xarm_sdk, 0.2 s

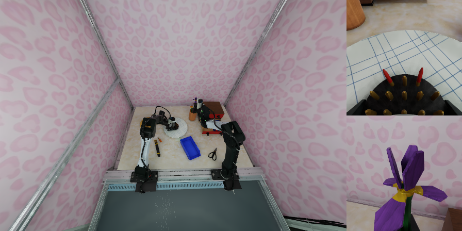R 557 -132 230, 97 24 -1, 24 -97 -1, 8. L 444 59 23, -7 -88 -48, -100 8 0, 76. Camera -134 87 887, 64 -1 -77, -2 -100 -1
right.set_servo_cartesian([556.7, -132.1, 229.6, -147.5, -89.3, -18.8])
right.set_gripper_position(71)
left.set_servo_cartesian([444.5, 59.4, 22.8, -179.4, -61.6, -95.1])
left.set_gripper_position(688)

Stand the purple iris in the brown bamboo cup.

right.set_servo_cartesian([555.5, -132.4, 195.9, -176.7, -84.8, 7.0])
right.set_gripper_position(60)
left.set_gripper_position(584)
